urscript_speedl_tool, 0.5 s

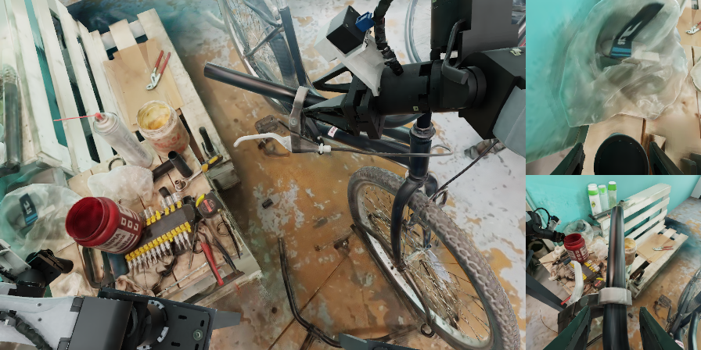R 47 361 273, -84 45 29, 33 0 95, 46. L -593 721 110, -49 67 55, 74 -2 68, 60. Camera 827, -7 91 40, 100 8 0

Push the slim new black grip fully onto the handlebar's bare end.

speedl(in_tool([-0.002, -0.001, 0.003, 0.00, 0.00, 0.00]), a=5) # right
rq_move(129) # right
speedl(in_tool([-0.006, 0.001, 0.004, -0.01, -0.01, -0.01]), a=5) # left
rq_move(93) # left
